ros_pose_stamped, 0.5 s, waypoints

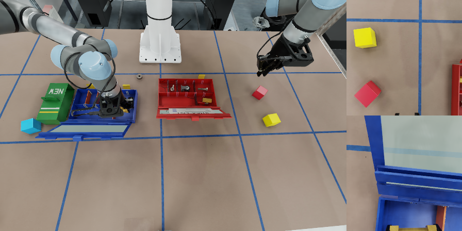R 479 -190 65, -1 -1 -100, 8 -100 1, 59. L 386 448 218, 0 0 -100, -1 -100 0, 24. Camera 803 7 704, -41 7 -91, 5 100 5
right_pose: {position: {x: 0.4786, y: -0.1896, z: 0.0653}, orientation: {x: 0.999, y: 0.039, z: -0.004, w: 0.005}}
right_gripper: {position: 0.0591}
left_pose: {position: {x: 0.3863, y: 0.4484, z: 0.2184}, orientation: {x: 1.000, y: -0.007, z: 0.002, w: 0.000}}
left_gripper: {position: 0.0242}

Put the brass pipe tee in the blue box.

right_pose: {position: {x: 0.4744, y: -0.3404, z: 0.0708}, orientation: {x: 0.999, y: 0.035, z: -0.004, w: 0.004}}
right_gripper: {position: 0.0183}
left_pose: {position: {x: 0.3863, y: 0.4484, z: 0.2185}, orientation: {x: 1.000, y: -0.007, z: 0.002, w: 0.000}}
left_gripper: {position: 0.0235}
